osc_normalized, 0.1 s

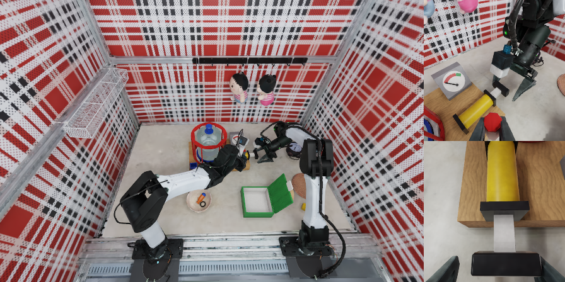R 427 -180 63, -9 70 -71, 99 10 -3, 74. L 340 -65 210, 72 -61 -35, -65 -76 0, 16. Camera -140 91 837, 66 -2 -75, -2 -100 1

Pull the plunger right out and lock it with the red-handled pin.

[-0.003, 0.000, -0.001, 0.000, 0.000, 0.000, -0.53, 0.000, 0.000, 0.000, 0.000, 0.000, 0.000, 1.00]
